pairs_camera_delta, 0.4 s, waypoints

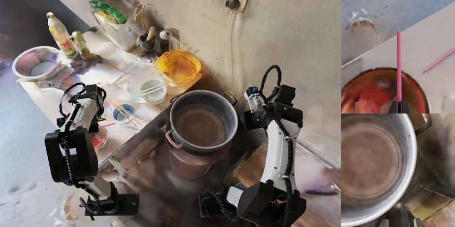R 298 21 763, -11 3 99, 98 -16 12, 24. L -376 72 845, -54 47 70, -27 -88 39, 3. Camera 877, 2 -52 -86

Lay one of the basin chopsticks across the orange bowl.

R: position x=+0 y=+0 z=+0 grip=+1 | L: position x=-5 y=+6 z=+3 rotation rx=-1.5 ry=-0.4 rz=-0.4 grip=-3
